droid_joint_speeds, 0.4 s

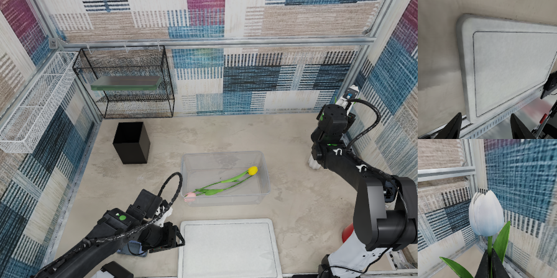R joints -2 94 61 33 40 5, 483 -423 294, 75 -66 -1, -66 -75 -7, 3. L joints -30 53 30 -49 27 -34, 116 147 78, -2 -53 -85, 1 -85 53, 53. Camera -117 30 872, 63 0 -77, -2 -100 -2

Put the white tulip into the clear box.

[0.01, -0.03, 0.74, -0.69, 0.02, -0.04, 1.00, 0.00, 0.00, 0.00, 0.00, 0.00, 0.00, 0.42]
